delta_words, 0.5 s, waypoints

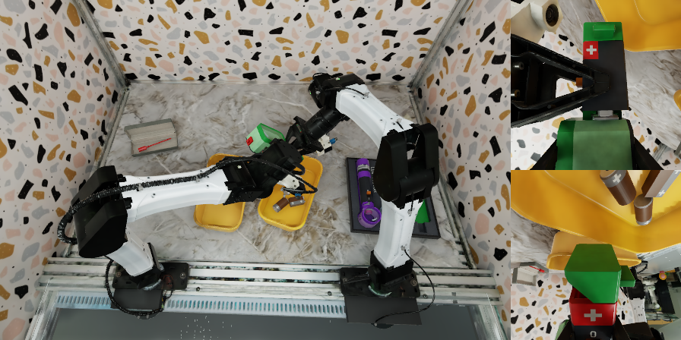R 74 680 448, -67 70 -25, 28 -8 -96, 27. L 38 642 430, 21 51 83, -66 70 -26, 55. Camera 842, -2 87 50, 100 2 0

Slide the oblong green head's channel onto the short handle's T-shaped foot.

R left 4 away 12 tipaway 3 tipleft 1 close 13 L right 9 down 3 near 18 tipnear 2 cw 3 close 13
